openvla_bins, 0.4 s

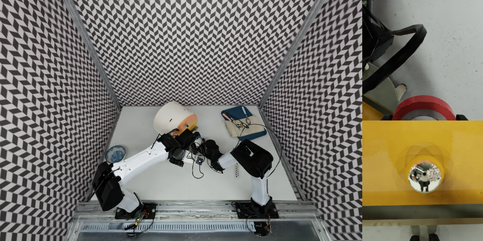R 51 122 932, -68 -41 61, 72 -55 42, 10. L 4 191 781, 16 38 91, -35 89 -31, 51. Camera 882, -1 -63 -78

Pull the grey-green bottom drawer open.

160 157 108 127 129 127 26 128 128 128 128 128 128 126
